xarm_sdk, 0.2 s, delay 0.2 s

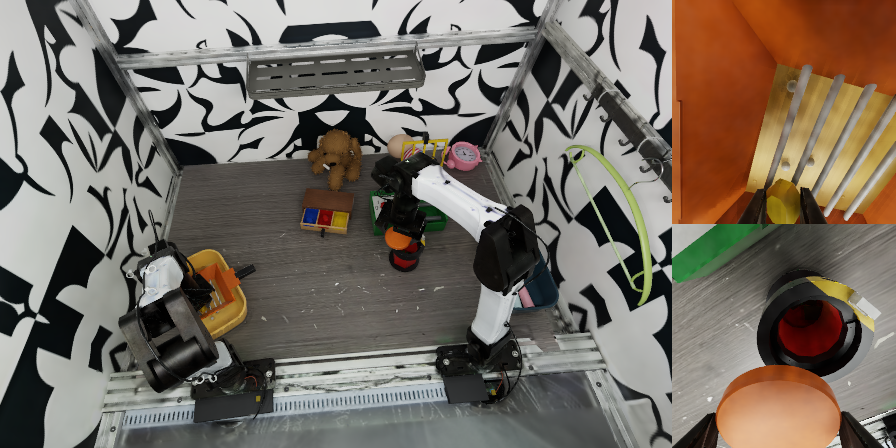R 295 -137 155, -2 -1 -100, -50 -87 2, 70. L 173 395 60, 0 0 -100, 69 -72 0, 18. Camera -181 50 940, 56 -3 -83, -8 -100 -2
right.set_servo_cartesian([295.0, -137.0, 154.5, 178.8, 0.5, -30.0])
right.set_gripper_position(692)
left.set_servo_cartesian([173.4, 394.6, 60.4, 179.8, 0.2, 43.9])
left.set_gripper_position(175)

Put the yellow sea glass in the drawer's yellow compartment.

right.set_servo_cartesian([303.3, -157.7, 141.7, 179.9, 0.2, -33.3])
right.set_gripper_position(652)
left.set_servo_cartesian([173.4, 394.8, 60.6, 179.9, 0.1, 43.9])
left.set_gripper_position(136)
